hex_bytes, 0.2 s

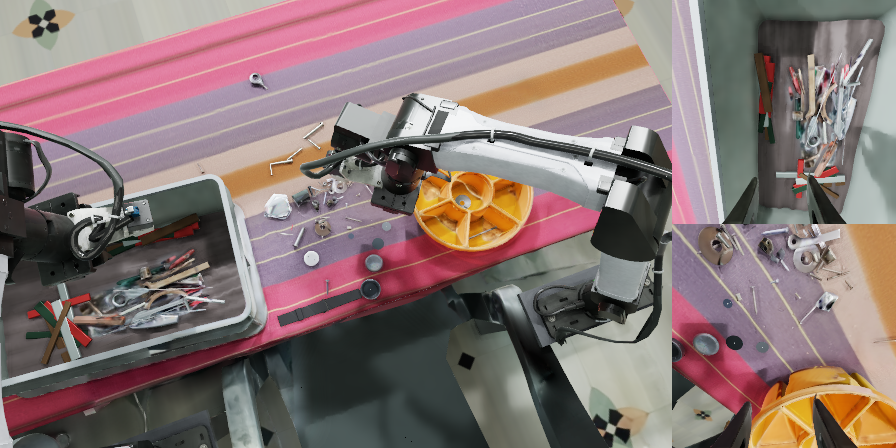R 94 808 259, 0 100 0, 27 0 96, 41. L -321 691 152, 13 98 13, 30 9 -95, 33. Camera 908, 0 97 25, 100 0 0

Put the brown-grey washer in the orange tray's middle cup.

9A56A085C8017E3B5189D800800800800800800A60
